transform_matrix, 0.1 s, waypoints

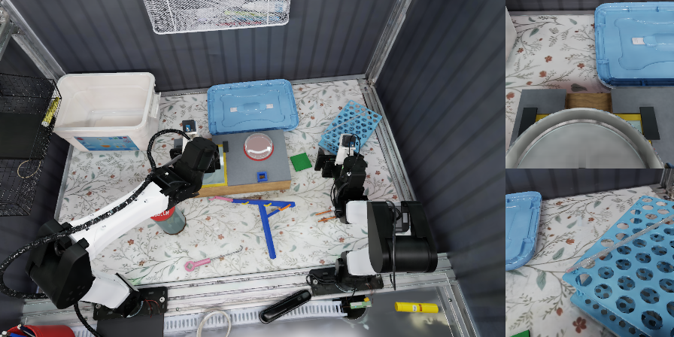R 371 -339 95, 93 -9 -36, -13 -99 -8, 93. L 374 82 180, 82 -1 -57, -1 -100 0, 83. Camera -91 -49 923, 46 -3 -89, -10 -99 -2
right matrix: 0.345 -0.130 0.930 0.371 -0.118 -0.989 -0.095 -0.339 0.931 -0.077 -0.356 0.095; gripper: 0.093
left matrix: 0.570 -0.009 0.821 0.374 -0.006 -1.000 -0.007 0.082 0.821 -0.001 -0.570 0.180; gripper: 0.083

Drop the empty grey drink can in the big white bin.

right matrix: 0.344 -0.130 0.930 0.371 -0.118 -0.989 -0.095 -0.339 0.932 -0.077 -0.356 0.095
left matrix: 0.570 -0.005 0.822 0.374 0.001 -1.000 -0.006 0.082 0.822 0.004 -0.570 0.181; gripper: 0.075
